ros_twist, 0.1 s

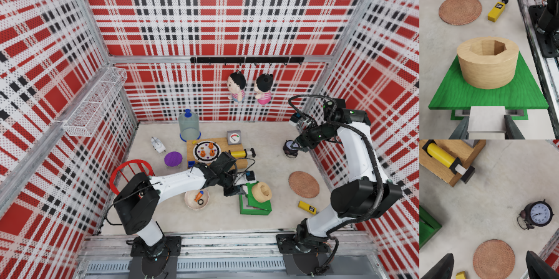R 344 -314 268, 40 26 -88, 66 -75 8, 75. L 187 -67 136, -3 -74 -67, -100 6 -2, 36. Camera -140 91 837, 66 -2 -75, -2 -100 1

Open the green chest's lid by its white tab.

right_twist: {linear: {x: 0.000, y: 0.000, z: 0.000}, angular: {x: 0.00, y: 0.00, z: 0.00}}
right_gripper: {position: 0.076}
left_twist: {linear: {x: -0.007, y: -0.132, z: 0.110}, angular: {x: 0.03, y: -0.01, z: 0.01}}
left_gripper: {position: 0.034}
